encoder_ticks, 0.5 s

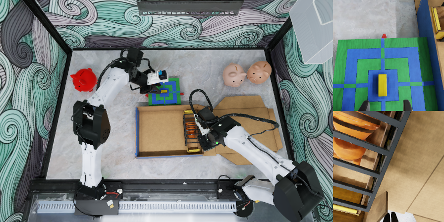R joints 35 86 53 -57 0 11, 198 -168 69, 1 1 -100, 40 -92 0, 0. L joints -18 133 115 -55 37 64, 448 51 99, 2 -65 -76, -100 -4 0, 32. Camera 39 10 893, 35 0 -94, 0 -100 0
2445,3025,2654,1398,2048,2168,0,1847,3567,3356,1417,2474,2781,32

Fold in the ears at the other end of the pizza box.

2315,3195,2941,1270,2050,2023,0,1850,3585,3372,1421,2486,2780,33
